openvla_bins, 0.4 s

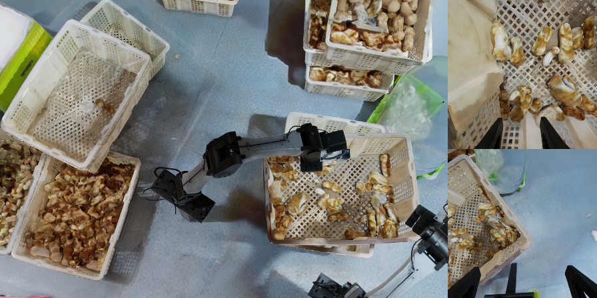R 575 206 1534, 27 -10 96, 81 56 -17, 95. L 278 41 1769, 16 26 95, -1 96 -27, 42. Camera 2209, 0 -29 -96

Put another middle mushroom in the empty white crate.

128 128 128 128 128 128 255 164 150 149 128 136 154 112
